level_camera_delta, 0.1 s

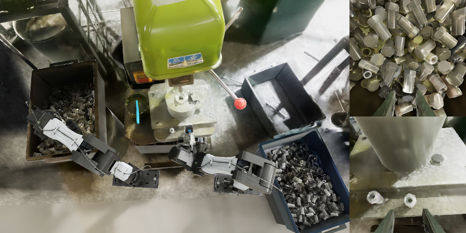R 23 1122 296, -10 55 83, 99 6 8, 39. L -473 1061 282, -1 99 13, 74 -8 67, 29. Camera 1183, -3 95 32, 100 3 0

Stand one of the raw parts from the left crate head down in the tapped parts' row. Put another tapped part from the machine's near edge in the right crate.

R499512510498504495501 L502505502499497497502
